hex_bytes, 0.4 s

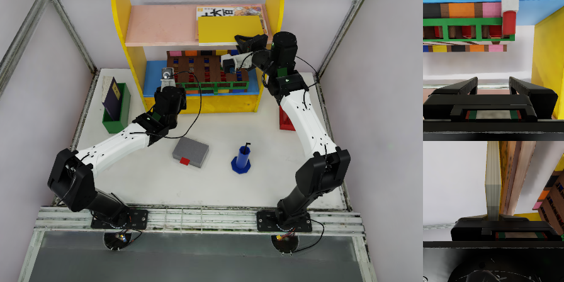R 91 531 662, -60 8 80, 1 100 -9, 11. L -128 684 602, -2 26 97, -100 -1 -2, 46. Camera 969, 1 87 49, 100 -1 0

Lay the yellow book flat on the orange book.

8138FE82081A8017F9FFF94F91790D8369DD805803
